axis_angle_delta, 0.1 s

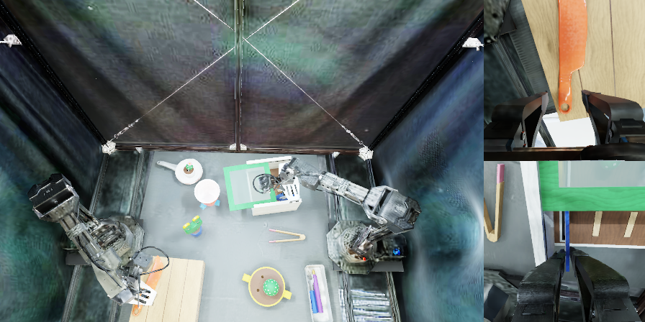R 181 -200 130, -6 -3 -100, 98 17 -7, 3. L -193 313 143, -1 1 -100, -29 -96 -1, 41. Camera -210 -10 1220, 43 -1 -90, 2 -100 2

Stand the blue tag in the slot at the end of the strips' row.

right position: -0.2 -0.2 -0.7; rotation: -0.60 0.59 -0.53 1.7; gripper: 0.0
left position: 0.0 0.0 0.0; gripper: 4.2
